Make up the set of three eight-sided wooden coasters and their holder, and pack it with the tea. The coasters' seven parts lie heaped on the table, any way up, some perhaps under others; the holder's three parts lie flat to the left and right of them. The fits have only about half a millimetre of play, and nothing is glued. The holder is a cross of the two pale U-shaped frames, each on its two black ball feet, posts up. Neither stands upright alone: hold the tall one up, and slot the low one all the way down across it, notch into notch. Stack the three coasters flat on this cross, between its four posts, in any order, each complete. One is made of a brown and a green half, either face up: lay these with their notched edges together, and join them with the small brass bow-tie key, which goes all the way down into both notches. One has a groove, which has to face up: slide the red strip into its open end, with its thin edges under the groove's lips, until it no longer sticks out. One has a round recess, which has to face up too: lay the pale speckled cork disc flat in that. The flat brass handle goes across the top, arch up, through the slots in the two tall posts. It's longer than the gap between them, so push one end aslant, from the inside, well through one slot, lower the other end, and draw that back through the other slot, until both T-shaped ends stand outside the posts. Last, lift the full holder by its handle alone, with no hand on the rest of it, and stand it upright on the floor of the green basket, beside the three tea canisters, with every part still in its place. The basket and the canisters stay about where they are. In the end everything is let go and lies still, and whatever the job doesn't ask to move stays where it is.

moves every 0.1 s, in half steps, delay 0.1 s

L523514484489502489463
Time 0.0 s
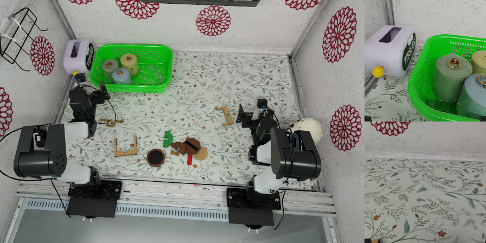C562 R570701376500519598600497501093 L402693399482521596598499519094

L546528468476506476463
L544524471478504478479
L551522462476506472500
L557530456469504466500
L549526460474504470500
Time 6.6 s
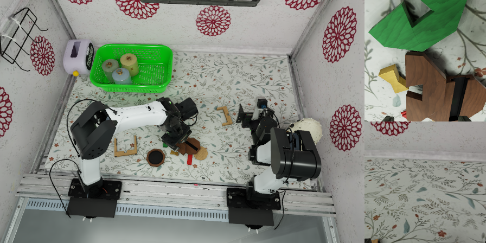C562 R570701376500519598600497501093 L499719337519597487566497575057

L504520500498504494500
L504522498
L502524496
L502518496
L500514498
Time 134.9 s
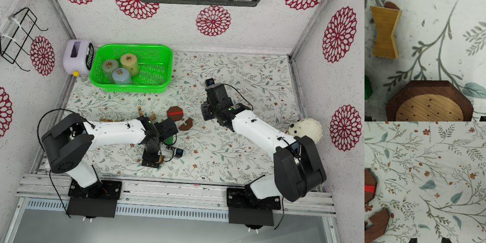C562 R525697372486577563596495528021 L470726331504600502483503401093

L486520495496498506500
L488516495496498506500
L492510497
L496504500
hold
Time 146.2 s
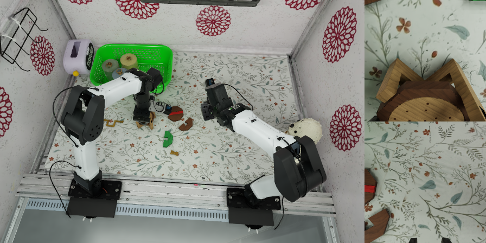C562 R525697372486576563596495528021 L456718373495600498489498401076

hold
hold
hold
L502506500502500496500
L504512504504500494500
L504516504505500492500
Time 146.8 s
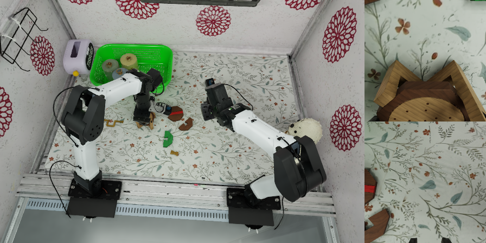C562 R525697372486576563596495528021 L456719373495600499489498401076

L504518504505502492500
L502516504505502490500
L503506508505502490500
L502502506505502492500
L504506504504504494500
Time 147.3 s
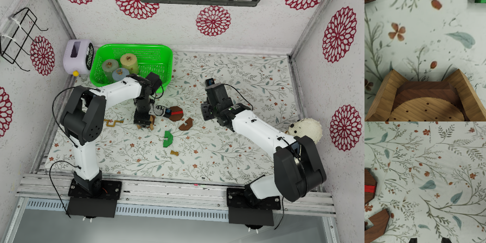C562 R525697372486576563596495528021 L456723372497600500489500401076

L504504504502504494500
L504504504502504494500
L504504504502504494500
L504504504502502494500
L504504504
L504504502
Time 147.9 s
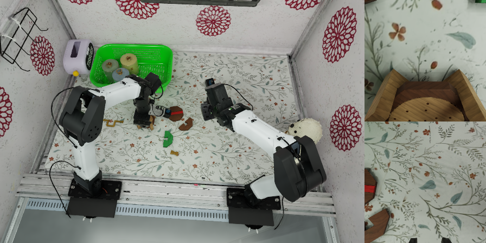C562 R525697372486576563596495528021 L456723372498600501489501401076

L504504502
L502504502
L504504502
L504504502
L504504502
L502504502
L502504502
L502504502
L502504502
L502504502
L502504500
L502504500
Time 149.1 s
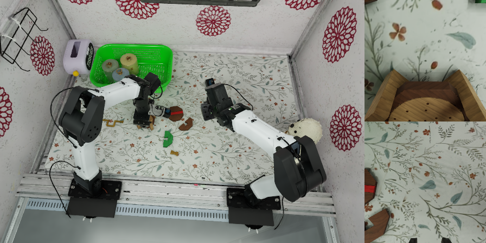C562 R525697372486576563596495528021 L456723372499600501489501401076

L502504500
L502502502500502498519
L502502500500502498519
L502500502500502500513
hold
L496498502
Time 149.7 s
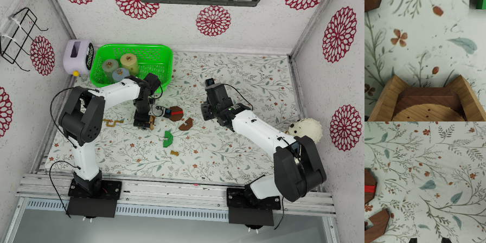C562 R525697372486576563596495528021 L457724372501600501488501401093

L498496502
L498496502
L498496502
L498496502
L498496502
L498496502
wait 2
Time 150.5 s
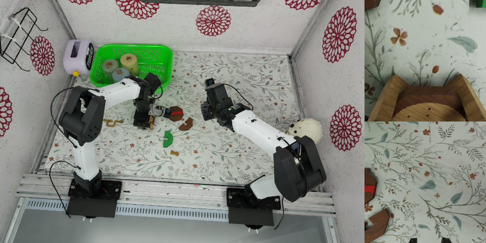C562 R525697372486576563596495528021 L457724373500600501487501401093

hold
hold
hold
R527502488486504499500 L496470496498500500500
R552504474472508498500 L491440491496500502500
R556502470470508498500 L491436491
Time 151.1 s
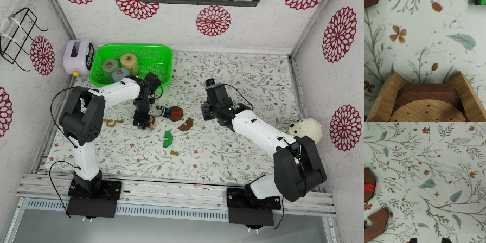C562 R528698372488579560596495526021 L457721373499600500487500401093

R564496465466512501500 L491422489
R569496457460512501500 L491410487498502500500
R557496462466510501500 L493420488
R558494468468510500500 L510420497502510498500
R558496470468510500500 L526424500500520498500
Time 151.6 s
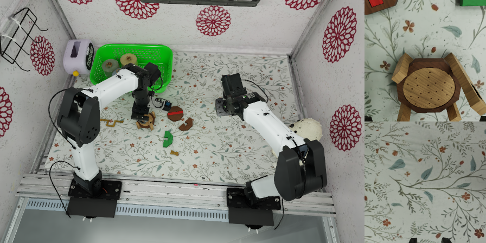C562 R541694369494588548599498515021 L457709373499600500487500401093

R550494476472510502500 L530434504500522498500
R531502480478504502500 L548462504498526500500
R508516477482498501500 L560494497490530505500
R498522478484496501500 L554508496488526505500
R499518486486496501500 L561508505492526503500
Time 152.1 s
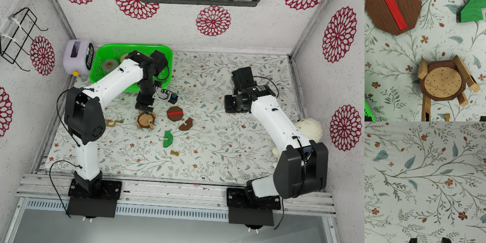C562 R548691368496591542600500510021 L468700378501600502472502404093

R499518488488496501500 L563502509496524500500
R499516490490496501500 L576500518498526498500
R499510492492498501500 L580516518500528496500
R500504496 L573530517500528496500
L563536515500524498500
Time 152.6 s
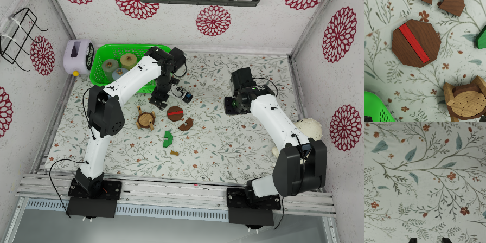C562 R547693366496593537599500511021 L483701384502600504457504410093

L547526513500518496500
L530530504498514498500
L516534495496512500500
L514538493496512500500
L514544493494510500500
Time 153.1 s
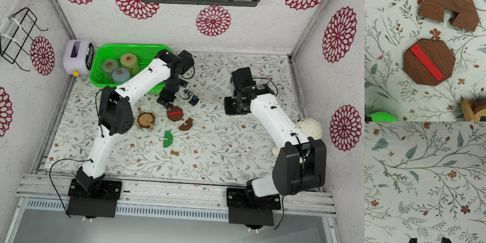C562 R547693366495593536599501511021 L488706386502600504450505413093

L514546493494510500500
L514542493494508500500
L512538493496506498500
L512536493496506498500
L511536491496506498500
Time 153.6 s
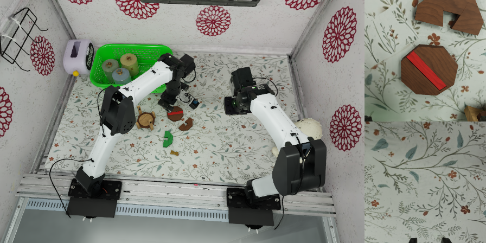C562 R547693366495593536599501511021 L489711386501600502448502415093

L514528493496506498500
L512524493496506498500
L512520493496504498500
L510516493
L510514493
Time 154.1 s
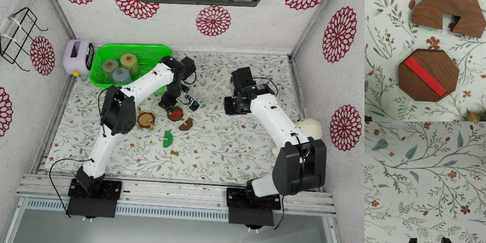C562 R547693366495593536599501511021 L489713386501600502446502416093

L510514493
L508514493
L506512494
L502508496
L500504498
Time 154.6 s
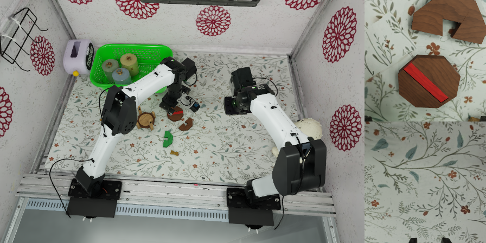C562 R547693366495593536599501511021 L490715385502600501445501416093

hold
hold
hold
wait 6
L498518502502502500500
L496536504
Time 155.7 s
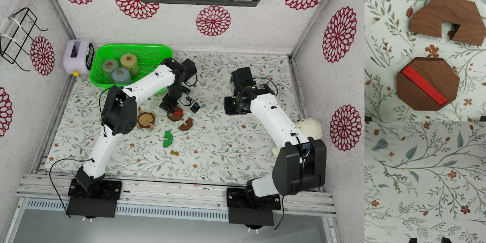C562 R547693366495593536599501511021 L490716385501600500445501416093

L496546506502504498500
L501532514506504496500
L505522518508502493500
L509516515508502493500
L507512512506502496500
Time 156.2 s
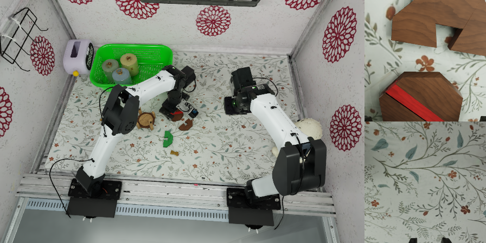C562 R547693366495593536599501511021 L489725384500600499443499418093

L507504510504500496500
L503504508
L500508504
L498514502
L498514502500500500500
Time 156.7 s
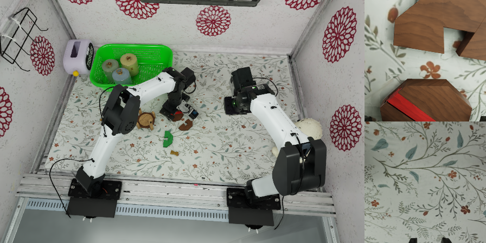C562 R547693366495593536599501511021 L490728384501600500443500418093

L500508504
L502504506
L500504504
L500504502
L500504504
L500504502
L498504502
L498504502
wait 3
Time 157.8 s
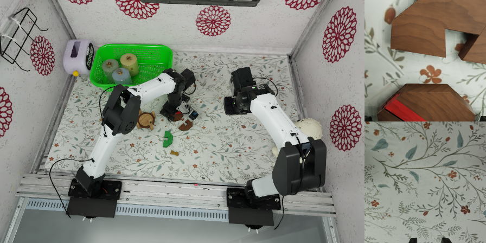C562 R547693366495593536599501511021 L490729384501600500443501418093

hold
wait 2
L500498502500500500494
L500498502500500500494
L500498502500500500488
L500498502500500500488
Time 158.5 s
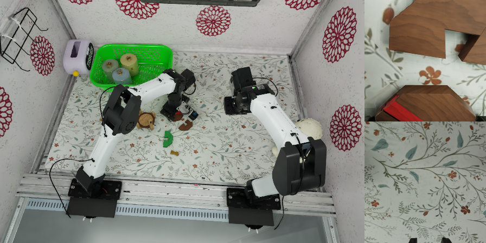C562 R547693367495593536599501511021 L490729384501600500443501418084

L500496502500500500488
L500496502502500500488
L500496500500500500488
L500496500500500500488
L500496500500500500494
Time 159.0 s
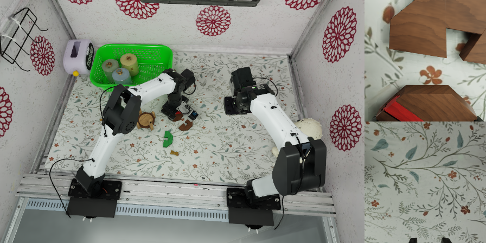C562 R547693367495593536599501511021 L490729385501600500443501418075

L500498500500500500494
L500498500500500500494
L500498498500500500504
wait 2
L491468493498498502500
L483436485494496506500
L483394489498490502500
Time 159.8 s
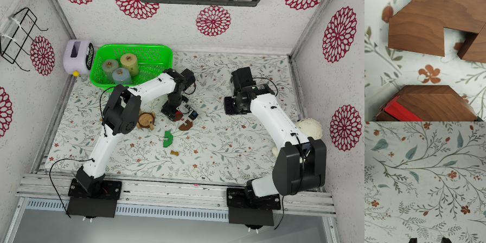C562 R547693367495593536599501511021 L489727384500600498443499418075

L484362495502484500500
L465364491504474498500
L449366484508468495500
L424400470504464498500
L413432462502462498500
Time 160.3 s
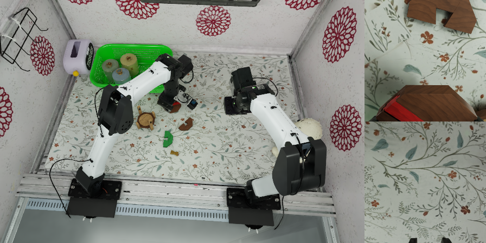C562 R547693367495593536599501511021 L484707384502600501453502412075

L417462462502464500500
L421480468502464498500
L434484479508466495500
L441482484510468495500
L467480494512478493500
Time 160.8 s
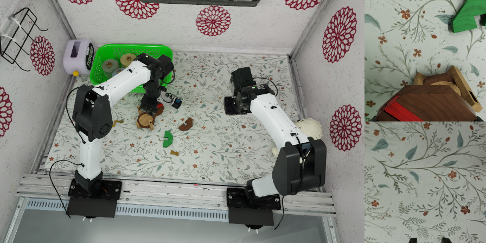C562 R547693367495593536599501511021 L466704375499600497472496404075

L476484498512478495500
L478492496510480495500
L471496492508478497500
L472492496510478497500
L478488500510482495500
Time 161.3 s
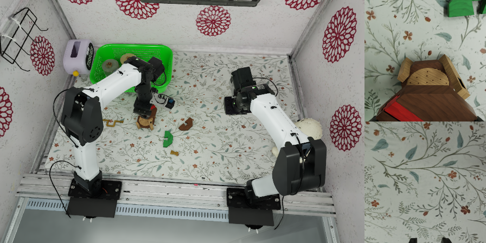C562 R547693367495593536599501511021 L460705373500600497483497402075

L486486501510486495500
L492492501510490497500
L496498500508492497500
L498504498508494497500
L498502498508494497500
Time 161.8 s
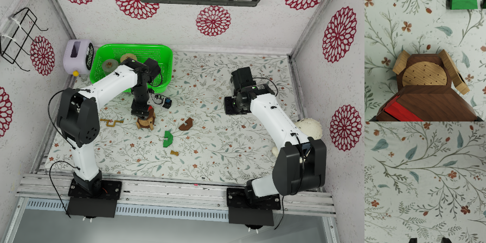C562 R547693367495593536599501511021 L458706372500600497487497401075

L498498500508496497500
L500490504510496497500
L500488504508496497500
L500488502508496497500
L498488502508496497500
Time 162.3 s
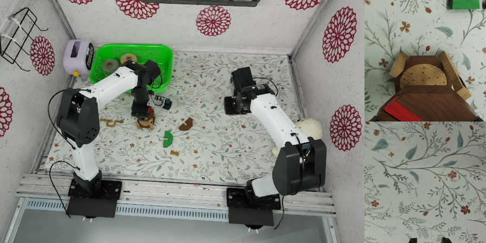C562 R547693367495593536599501511021 L458707372500600497488497401075

L498488502508496497500
L498488502508496497500
L500490502506498500500
L500496502
hold
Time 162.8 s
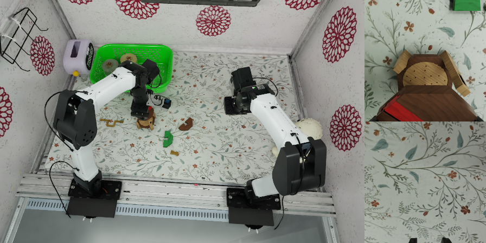C562 R547693367495593536599501511021 L458706372501600501490501401075

hold
hold
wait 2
L498508498
L496514498
L494520494496502504500
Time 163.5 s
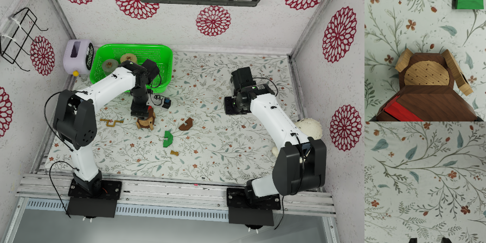C562 R547693367495593536599501511021 L457707372501600501490501401075

L496522494494502506500
L498528498493502509500
L498536500491502511500
L498536500491500509500
L500534500492500507500
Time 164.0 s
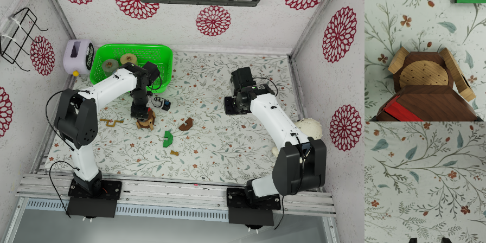C562 R547693367495593536599501511021 L456710372497600498490498401075

L502528500494500504500
L502524500
L502530498494502504500
L500534496494502504500
L500534496494502504500
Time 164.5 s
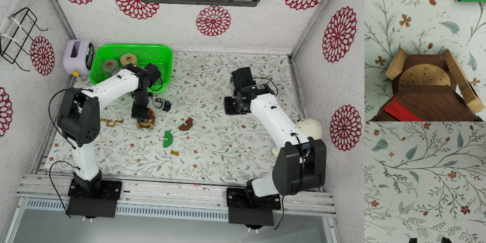C562 R547693367495593536599501511021 L456712372496600498490498400075

L502532496494502504500
L502530498494502502500
L502530496494502502500
L502528496494502502500
L502524496494502502500
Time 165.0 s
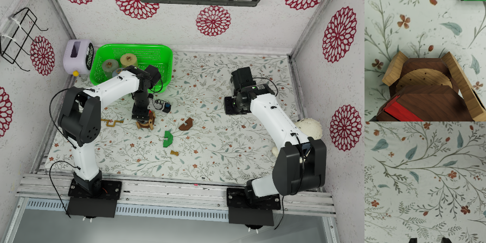C562 R547693367495593536599501511021 L456714372496600498490498400075

L502520496494502502500
L502520494494502504500
L500520494494502504500
L500516494494502502500
L500510496
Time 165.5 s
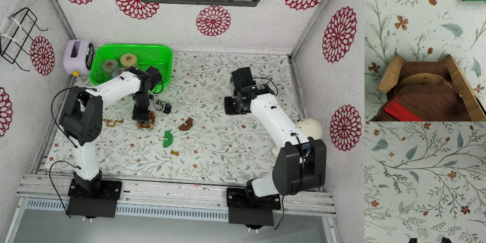C562 R547693367495593536599501511021 L456716372495600496490496401075

hold
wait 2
L502500502
L504500506502500498500
L507500508
L507496510506500498500
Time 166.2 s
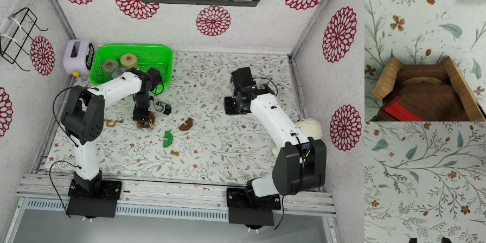C562 R547693367495593536599501511021 L456717372495600496490495401075

L507496508
L507496508
L504496506
L502496504
L500496504
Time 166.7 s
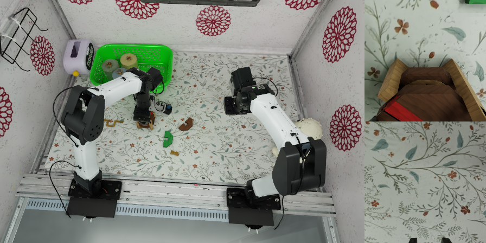C562 R547693367495593536599501511021 L457717373495600498490497401075

L500496504
L500496504
L500496504
L500496504
L500496504
L500496504
L500496502
L500496504
L500498502
L502500504
L502502504
L502506502
L502508502
L502508502
L502508500
L502508500
L502508498
L502508498
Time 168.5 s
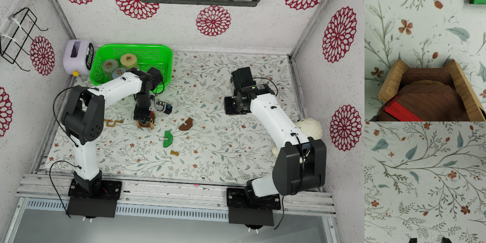C562 R547693367495593536599501511021 L457717373495600498490498401075

L500506498
hold
hold
hold
L502506502500500496500
L502512504503498492500
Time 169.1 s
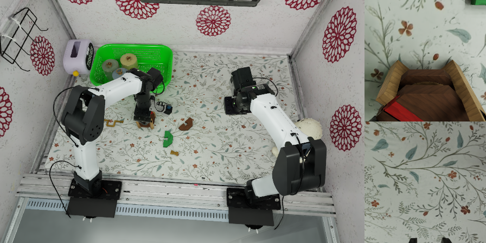C562 R547693367495593536599501511021 L457718373495600499489498401075

L502510504503498492500
L504508502503500490500
L504500502503500490500
L502500500503500492500
L502502500501500492500
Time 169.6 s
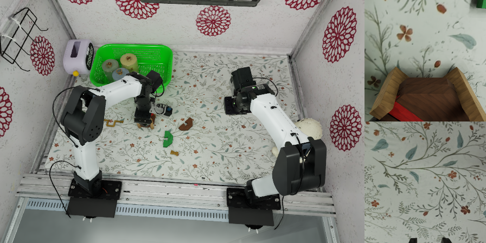C562 R547693367495593536599501511021 L457721373498600501489501401075

L502502500500500494500
hold
hold
hold
L500500498498500496519
L500500498498500496519
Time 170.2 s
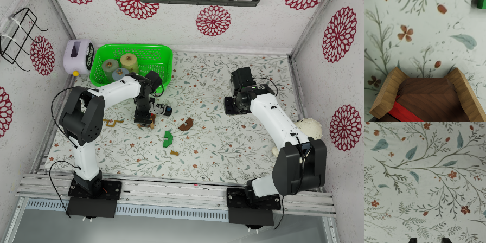C562 R547693367495593536599501511021 L457721373499600501490501401081

L500498498498500498513
L498496498
L496496498
L496496498
L496496498
L498496498
L498496498
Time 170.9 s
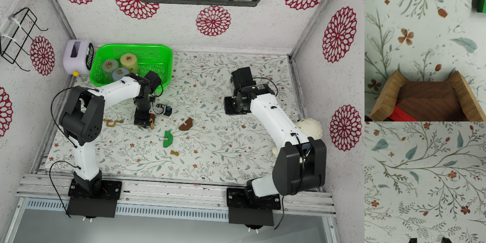C562 R547693367495593536599501511021 L458722373501600500490500401093

hold
L500496502
L500496504
L502496504
L502496506
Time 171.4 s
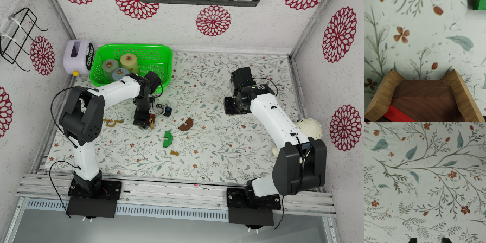C562 R547693367495593536599501511021 L457722372500600500490500401093

L500498504
hold
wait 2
L496466496
L491432491496500502500
L500408496500498500500
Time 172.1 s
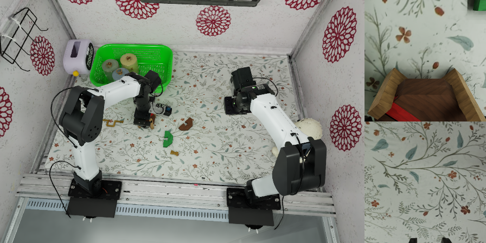C562 R547693367495593536599501511021 L457719373500600499490499401093

L508396501506496498500
L526436474504494498500
L544478447
L547506436496494502500
L555524432494494502500
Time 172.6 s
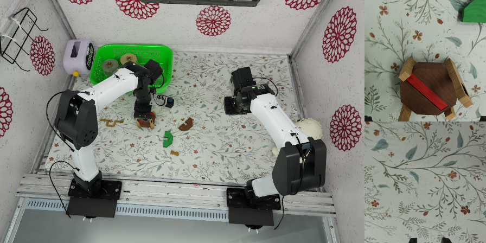C562 R547693367495593536599501511021 L464707370502600503490503401093

L553528436496490500500
L554528442500490498500
L547520456502490496500
L541516465502492496500
L536512471502492496500
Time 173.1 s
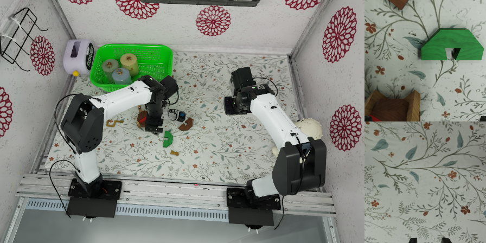C562 R547693367495593536599501511021 L473711359500600501490501400093

L532516470502494496500
L528518470500494498500
L526516472
L522512478
L518514479
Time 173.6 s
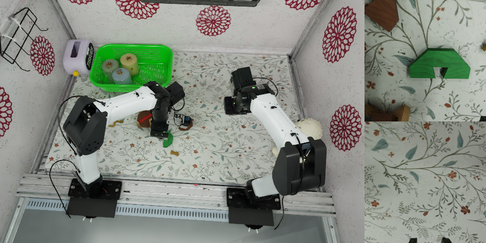C562 R547693367495593536599501511021 L477713356501600502492502400093

L516516479
L516516479
L516516479
L513514483
L507514487
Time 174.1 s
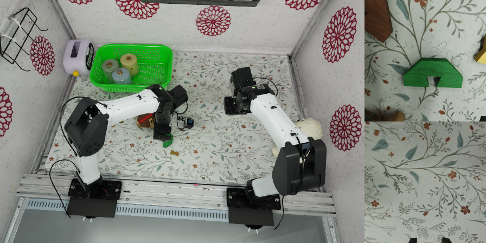C562 R547693367495593536599501511021 L480713353501600502493503400093

L505514490
L503514490
L503514490
L503514490
L503512492
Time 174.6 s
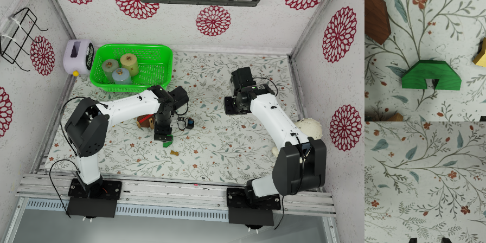C562 R547693367495593536599501511021 L480714353501600502494502400093

L504508496
L502506498
L502504498
hold
hold
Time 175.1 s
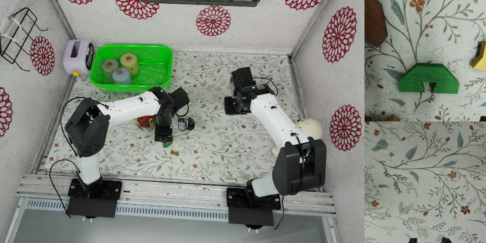C562 R547693367495593536599501511021 L480715352502600502494502400093

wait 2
L496524500498504500500
L494542500498506500500
L494552502500508500500
L498546506502508498500
L505534510504506496500
L507524512504506496500
